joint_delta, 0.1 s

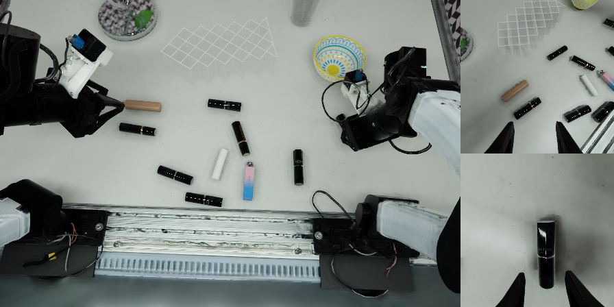R joints -4 67 32 -42 -8 -26, 209 -298 32, 23 10 -97, 38 -93 -1, 44. L joints -25 40 42 -49 14 9, 188 174 176, 49 -50 -71, -66 -75 7, 44. Camera -118 -41 699, 38 1 -92, 4 -100 1

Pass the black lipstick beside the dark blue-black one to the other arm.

R506519484545508520499 L464550523523502433499
